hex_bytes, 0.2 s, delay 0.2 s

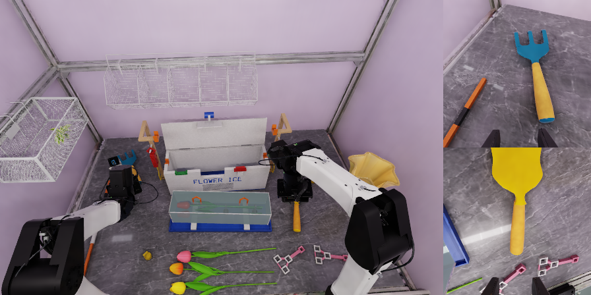R 240 686 371, 25 97 -3, 96 -25 -15, 31. L -369 716 472, -40 57 72, 89 4 46, 35. Camera 809, -1 74 67, 100 1 0

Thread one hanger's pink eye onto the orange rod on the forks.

77B8AA8A585976F7DAA7A73574C76A7DF7368929F6
